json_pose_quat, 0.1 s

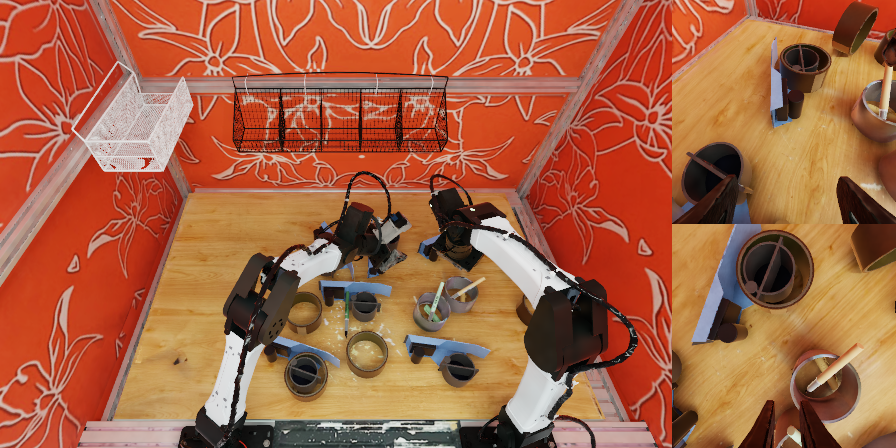R 388 -238 140, 30 -26 -92, -69 -72 -2, 19. L 445 -95 110, 32 -79 -52, -93 -37 -1, 71. Camera -126 68 894, 64 0 -77, 0 -100 0
{"right": {"position": [0.388, -0.238, 0.140], "rotation": [0.066, 0.909, -0.366, 0.191], "gripper": 0.019}, "left": {"position": [0.445, -0.095, 0.110], "rotation": [0.273, 0.719, -0.491, 0.408], "gripper": 0.071}}

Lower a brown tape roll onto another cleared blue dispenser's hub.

{"right": {"position": [0.361, -0.210, 0.151], "rotation": [0.066, 0.900, -0.373, 0.217], "gripper": 0.026}, "left": {"position": [0.436, -0.060, 0.117], "rotation": [0.281, 0.697, -0.516, 0.411], "gripper": 0.065}}
